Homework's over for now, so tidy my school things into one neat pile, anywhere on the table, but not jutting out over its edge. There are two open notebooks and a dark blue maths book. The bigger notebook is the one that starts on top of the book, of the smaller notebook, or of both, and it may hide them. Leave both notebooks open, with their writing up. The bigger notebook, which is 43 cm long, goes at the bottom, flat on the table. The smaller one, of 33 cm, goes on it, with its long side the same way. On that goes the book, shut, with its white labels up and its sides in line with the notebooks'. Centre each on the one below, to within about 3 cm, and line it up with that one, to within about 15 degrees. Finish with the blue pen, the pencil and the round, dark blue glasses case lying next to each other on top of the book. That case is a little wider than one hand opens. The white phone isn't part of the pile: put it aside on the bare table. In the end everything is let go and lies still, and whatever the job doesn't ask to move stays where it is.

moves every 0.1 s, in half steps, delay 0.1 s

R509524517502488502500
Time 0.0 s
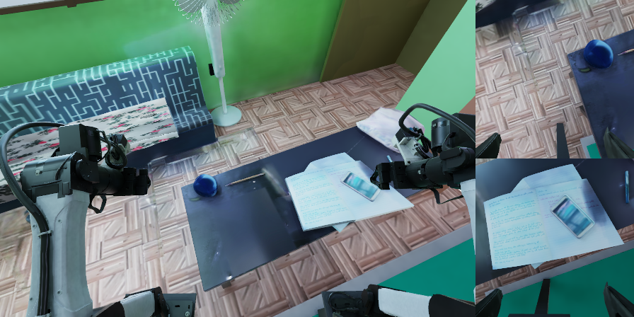C552 R600636335496590544600502504092 L422632335499587550600500502092

R515546534504474501500
R513546530502472502500
R511550533503464504500
R512552539507460505500
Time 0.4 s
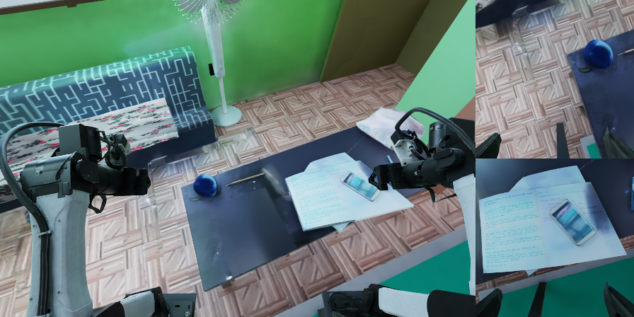C552 R602642339493589544599502510092 L422632335499587550600500502092

R509546533505464503500
R505550534505460503500
R508550541509458505500
R509544533507464505500
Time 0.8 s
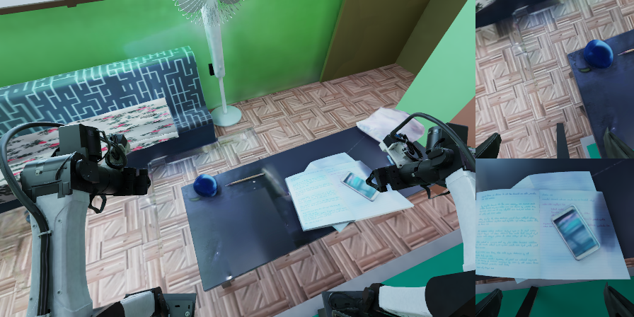C552 R605651347484588544596503528092 L422632335499587550600500502092

R509550533505460505500
R510550541509458505500
R509542535509464505500
R509548535507462505500
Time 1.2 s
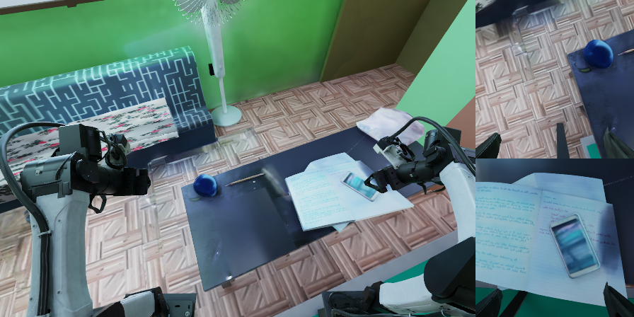C552 R608661353475587541589505545092 L422632335499587550600500502092

R512550541511458504500
R512540539511464504500
R514540540513464504500
R515532548517462504500
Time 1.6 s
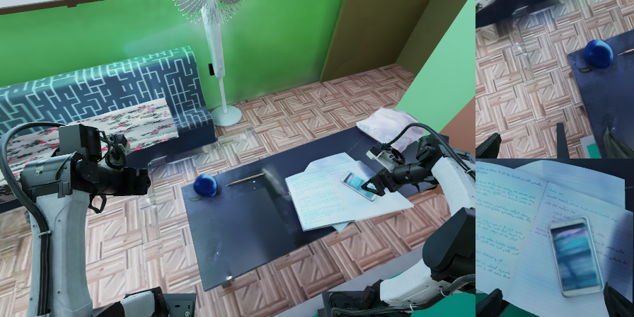C552 R610672357465587535580508559092 L422632335499587550600500502092

R517526548517466504500
R514528540516472502500
R514520536518478501500
R513516532516482502500
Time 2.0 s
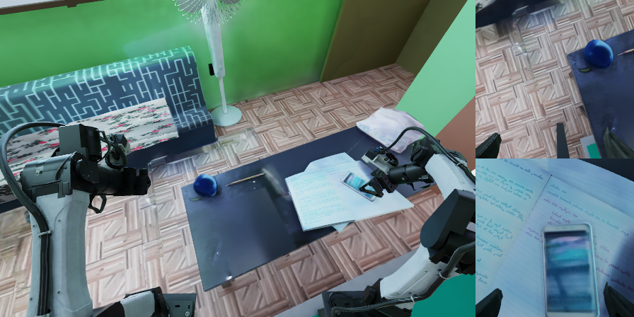C552 R611681362458585531570508571092 L422632335499587550600500502092

R510512525512486502500
R509508521510492502500
R507504519510496500500
R506506515509498503500
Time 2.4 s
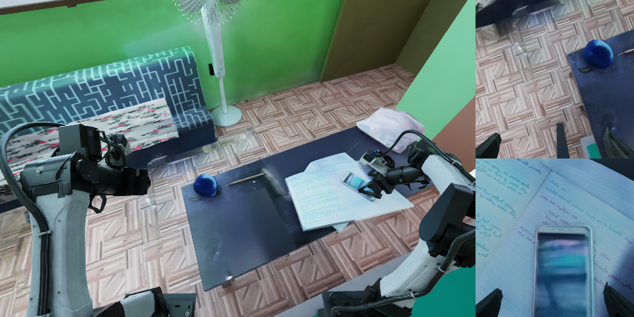C552 R612685365457585531566506575092 L422632335499587550600500502092

R503510510505498503500
R501518504
R500522502
R500522500
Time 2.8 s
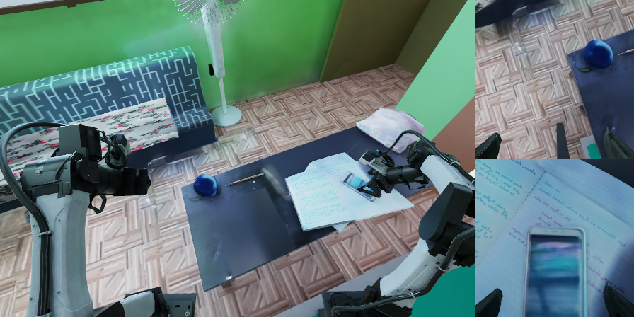C552 R613686366457584533565503576092 L422632335499587550600500502092

R500516500
R500508500
R500504500
hold
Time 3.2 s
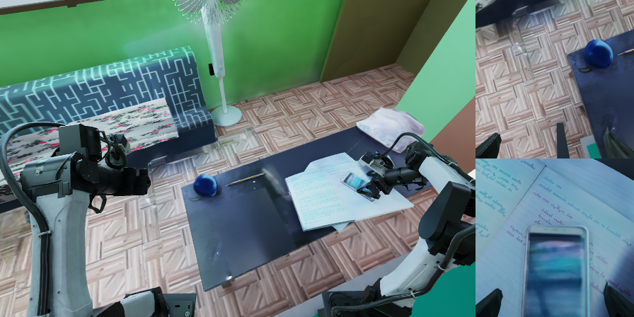C552 R613688366457584533565504576092 L422632335499587550600500502092

hold
hold
hold
hold
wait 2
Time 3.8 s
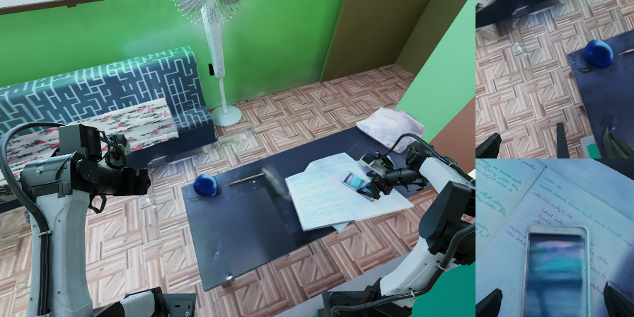C552 R613689366456583533565504576092 L422632335499587550600500502092

hold
R510508498500504500500
R519516495500508500500
R517522493500508500500
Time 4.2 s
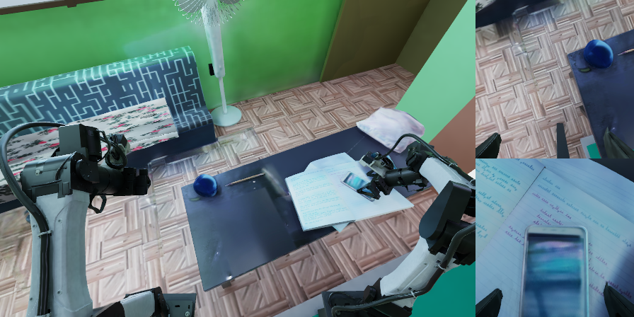C552 R614689366456583534565504576092 L422632335499587550600500502092

R507526495
R500526498
R498528498
R498518498496502503495
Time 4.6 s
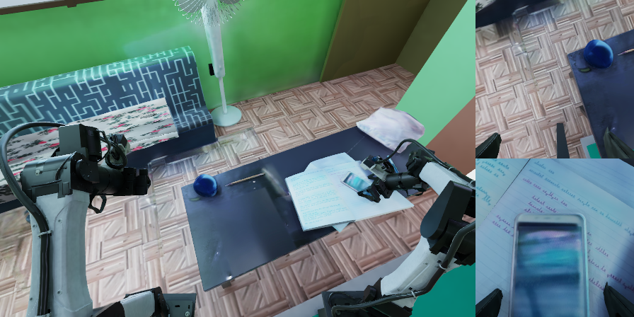C552 R615694366457583536567503574092 L422632335499587550600500502092

R498508498496502503495
R500502498498502500490
R500502498498502500490
R500504498496502501490
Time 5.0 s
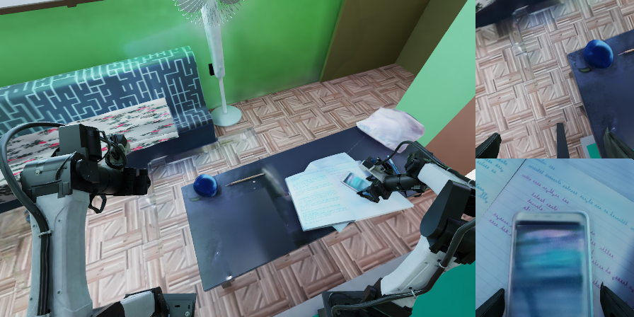C552 R615695366456582536567503574084 L422632335499587550600500502092

R500502498496502499490
R502502500498502498490
R502502500498502498490
R502502500498502498495
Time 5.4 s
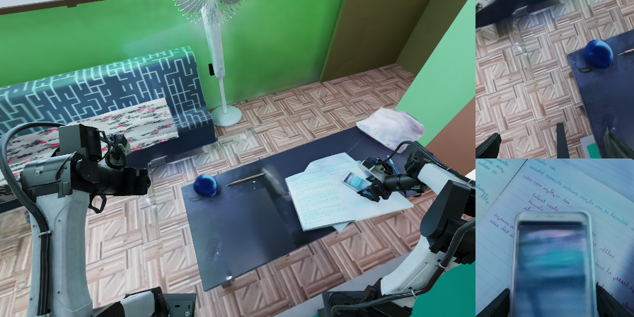C552 R615695366456582536567503574075 L422632335499587550600500502092

R502502500498502498495
R502482500498502498495
R502462500498502498505
R502434502
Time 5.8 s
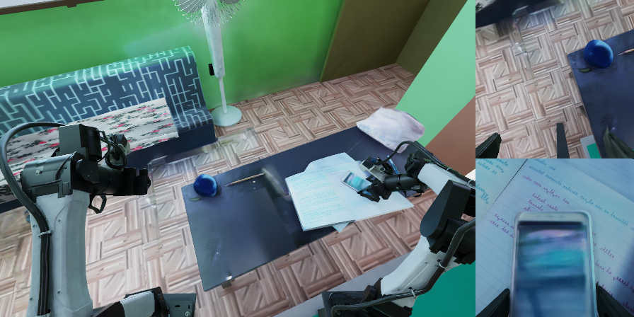C552 R615695366456582536567504574075 L422632335499587550600500502092

R505408509505500495500
R507414521513498494500
R506426527519498495500
R501442522517496495500
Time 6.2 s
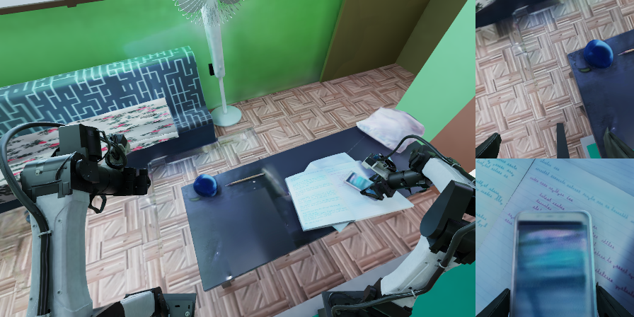C552 R615691363456585529568510572075 L422632335499587550600500502092

R499446518516496498500
R501446520518496497500
R499446520518496497500
R496454517516496498500
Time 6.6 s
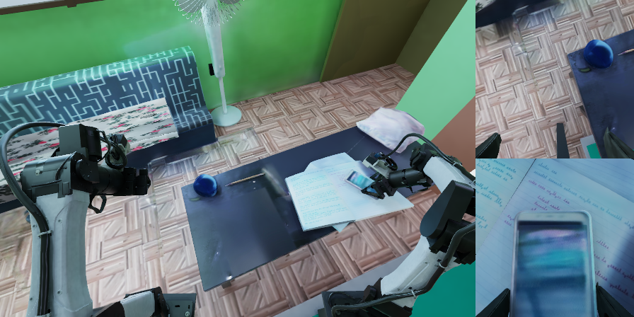C552 R616689364456585530568510572075 L422632335499587550600500502092

R496462513514496498500
R495476507510498500500
R496490503
hold
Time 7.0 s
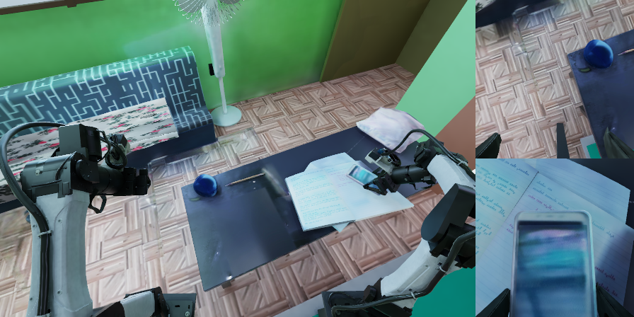C552 R616683366457583535568504573075 L422632335499587550600500502092

hold
R500504498
R500504498
R500504498
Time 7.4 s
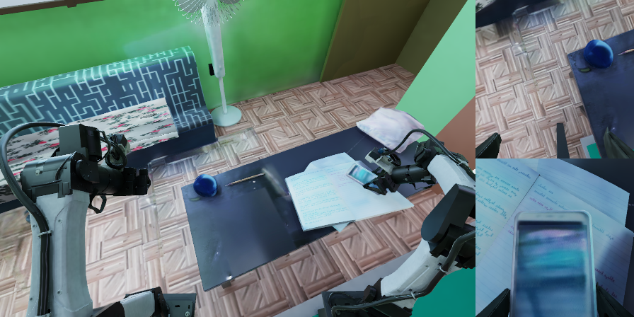C552 R616683366457583536568504574075 L422632335499587550600500502092

R500504498
R500504498
R500504498
R500504498
R500504498
R500504498
R498504498
R500504498
R500504498
R500504498
R517510522498514500500
R536514547498526500500
R538518547496530501500
R547526558492536503500
R556528564492542503500
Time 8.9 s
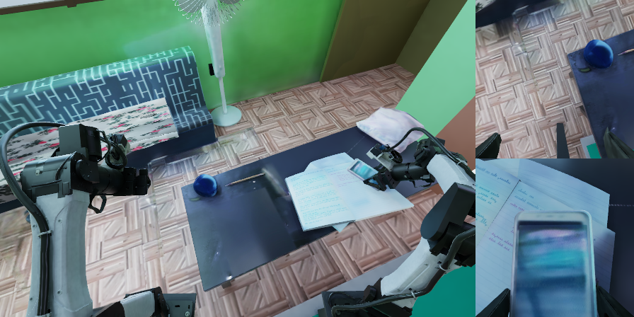C552 R618683371460582541572501569075 L422632335499587550600500502092

R554524561492538501500
R554526561492542503500
R559526568492544501500
R554524561494540501500
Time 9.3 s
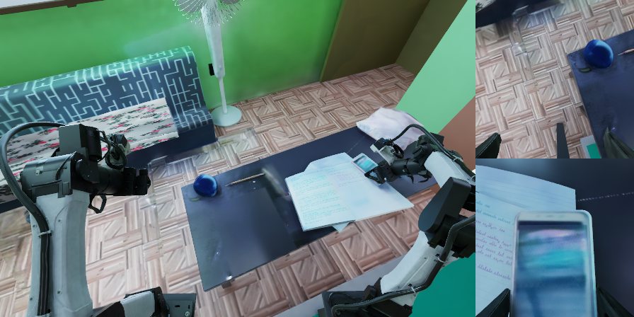C552 R626686380468582547584502554075 L422632335499587550600500502092

R558528562492542501500
R561528568494546501500
R554524565496540501500
R552528561494542501500
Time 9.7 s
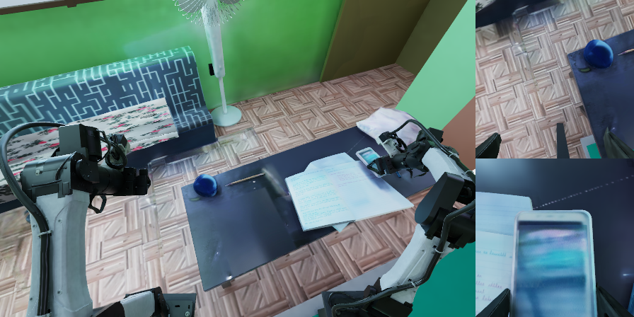C552 R634688389476582552593503538075 L422632335499587550600500502092

R557528568494544501500
R552524563496540499500
R549526555496538499500
R547524554496536499500
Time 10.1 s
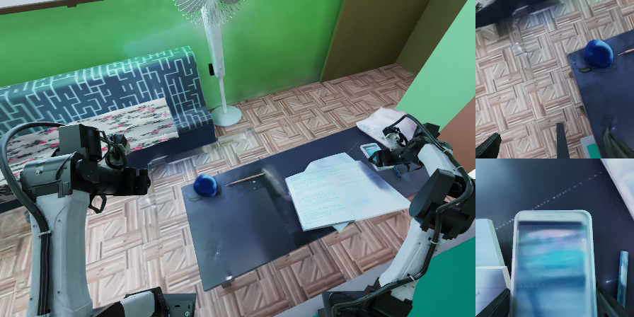C552 R641691397485583554598504521075 L422632335499587550600500502092

R547528554498534498500
R541538544496532499500
R531548530494526499500
R523552521496518499500
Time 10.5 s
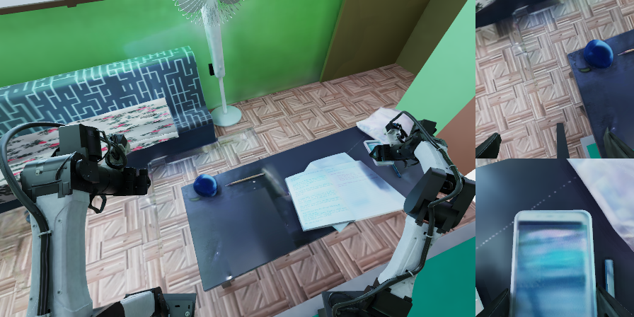C552 R646693403492583556600505508075 L422632335499587550600500502092

R517552516497514496500
R514554512497510496500
R509560503494508499500
R503568495490508500500
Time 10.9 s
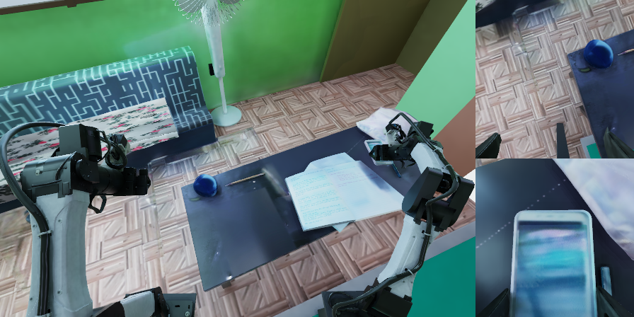C552 R648696406495581558600503505075 L422632335499587550600500502092

R503568495490508502500
R503564495490506500500
R504560497490506500500
R504560497492506499500
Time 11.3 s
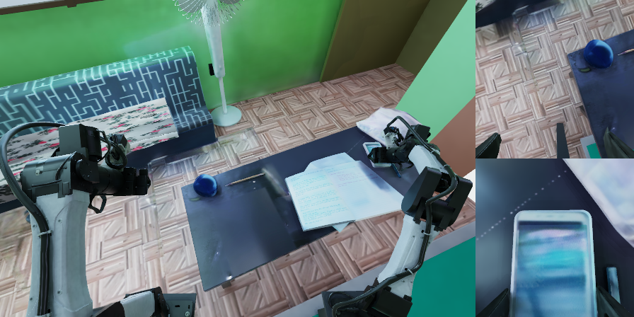C552 R648700406495582558600503504075 L422632335499587550600500502092

R504554497492506499500
R503550495490506500500
R503544495492506499514
R504542497492506499500
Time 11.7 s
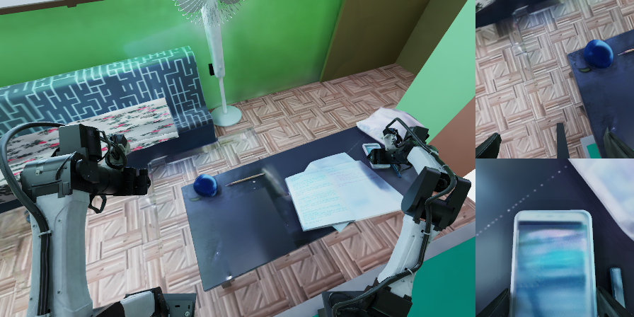C552 R648702406495581558600503504077 L422632335499587550600500502092

R503540495490506500509
R503540493490506500500
R503528493490506500500
R503516493490506502500
